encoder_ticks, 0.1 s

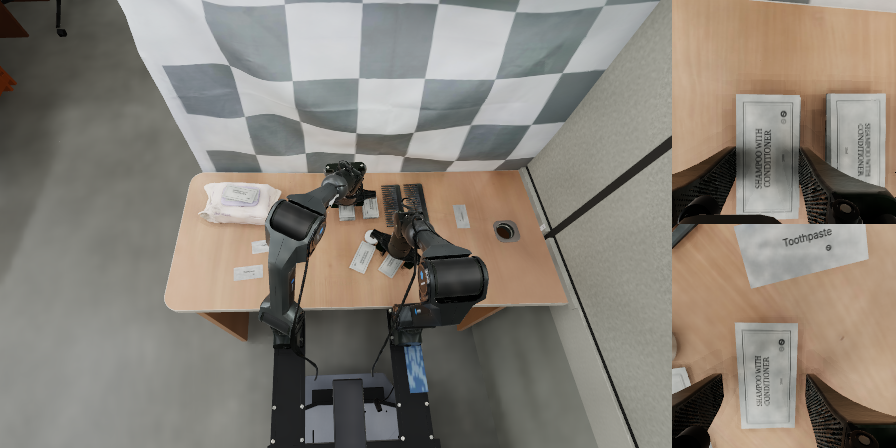R joints 4 85 -30 0 42 40, 186 -140 22, 0 1 -100, -58 -81 -1, 61. L joints -29 110 -68 10 41 -37, 362 -5 38, 25 -2 -97, 5 -100 3, 46. Camera -174 29 940, 46 0 -89, -1 -100 0
2096,3010,1712,2048,2527,2504,61,1713,3296,1275,2163,2515,1626,46

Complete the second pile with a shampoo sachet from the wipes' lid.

2096,3038,1722,2049,2498,2499,61,1712,3311,1274,2168,2504,1614,40
